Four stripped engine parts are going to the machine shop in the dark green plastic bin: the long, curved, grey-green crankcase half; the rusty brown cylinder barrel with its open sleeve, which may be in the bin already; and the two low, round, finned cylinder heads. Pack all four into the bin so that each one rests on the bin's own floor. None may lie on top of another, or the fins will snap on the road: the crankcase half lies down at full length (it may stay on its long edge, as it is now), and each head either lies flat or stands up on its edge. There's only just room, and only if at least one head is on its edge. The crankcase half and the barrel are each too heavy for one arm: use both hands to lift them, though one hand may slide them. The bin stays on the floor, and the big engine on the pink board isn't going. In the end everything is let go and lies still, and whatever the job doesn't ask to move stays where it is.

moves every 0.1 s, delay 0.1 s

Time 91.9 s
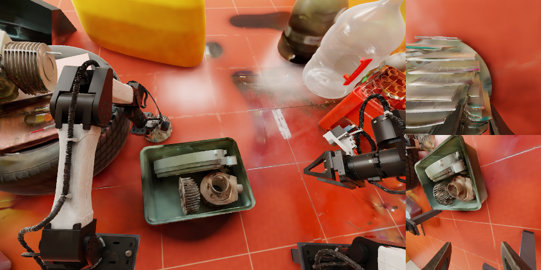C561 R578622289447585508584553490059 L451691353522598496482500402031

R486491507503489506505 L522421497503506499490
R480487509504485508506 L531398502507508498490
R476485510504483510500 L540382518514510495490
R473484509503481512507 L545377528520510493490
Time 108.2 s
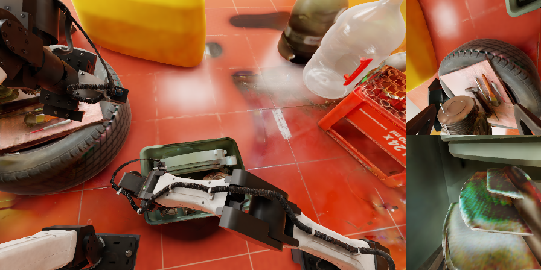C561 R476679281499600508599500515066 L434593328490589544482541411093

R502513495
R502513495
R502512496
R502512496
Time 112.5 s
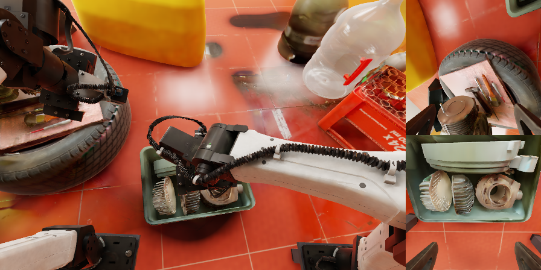C561 R506630286498600509599500516092 L434593328490589544482541411093

hold
hold
hold
hold
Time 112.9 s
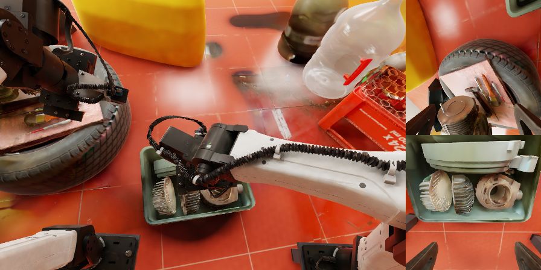C561 R506630286498600509599500516092 L434593328490589544482541411093

hold
hold
hold
hold
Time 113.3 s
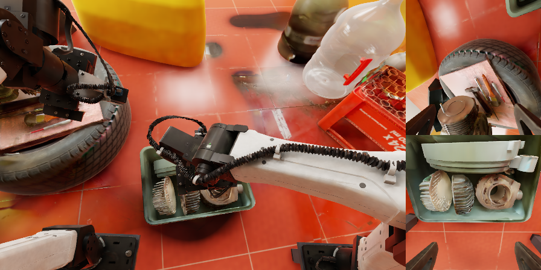C561 R506630286498600509599500516092 L434593328490589544482541411093

hold
hold
hold
hold
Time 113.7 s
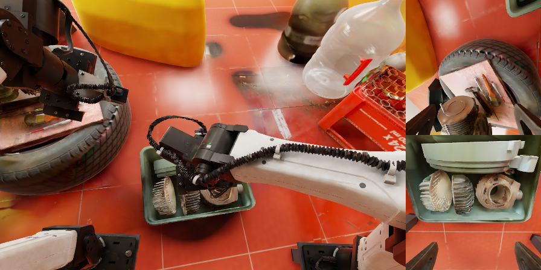C561 R506630286498600509599500516092 L434593328490589544482541411093

done
